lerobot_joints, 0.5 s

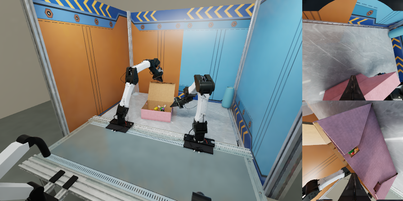R joints 24 92 51 -20 -51 64, 259 -48 107, -3 83 -56, -46 -51 -73, 0. L joints -18 118 130 -66 15 -19, 474 110 268, 46 -42 -78, -17 -90 39, 0. Camera -828 -270 634, 86 33 -39, 36 -93 0
{"right_j1.pos": 23.7, "right_j2.pos": 92.5, "right_j3.pos": 50.8, "right_j4.pos": -19.6, "right_j5.pos": -50.7, "right_j6.pos": 64.1, "right_grip.pos": 0, "left_j1.pos": -17.7, "left_j2.pos": 118.0, "left_j3.pos": 129.6, "left_j4.pos": -65.7, "left_j5.pos": 15.5, "left_j6.pos": -18.6, "left_grip.pos": 0}

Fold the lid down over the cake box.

{"right_j1.pos": 23.8, "right_j2.pos": 94.7, "right_j3.pos": 49.5, "right_j4.pos": -21.5, "right_j5.pos": -47.5, "right_j6.pos": 64.5, "right_grip.pos": 0, "left_j1.pos": -17.4, "left_j2.pos": 119.5, "left_j3.pos": 131.3, "left_j4.pos": -68.3, "left_j5.pos": 17.1, "left_j6.pos": -16.4, "left_grip.pos": 0}
